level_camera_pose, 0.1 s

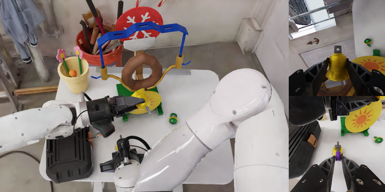R -43 808 335, -15 72 68, 97 -1 22, 13. L 9 691 445, 96 0 26, -7 97 25, 45. Camera 868, 3 83 56, 100 -3 0
R489702334485572568597499522013 L502673361596500526493597525045

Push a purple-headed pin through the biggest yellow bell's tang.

R490702329485572568597499523000 L502673361596500526493597525000
